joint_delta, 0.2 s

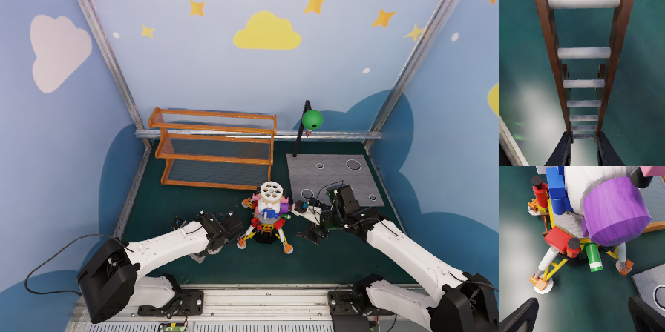R joints 23 62 42 -33 -25 -44, 225 -125 145, 31 60 -74, 94 -31 14, 88. L joints -50 74 44 -67 -31 -111, 167 241 93, 33 42 -84, 85 -53 6, 26. Camera -138 74 882, 64 -2 -77, 0 -100 2

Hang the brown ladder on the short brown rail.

R476535470542456445501 L314588561481407454487
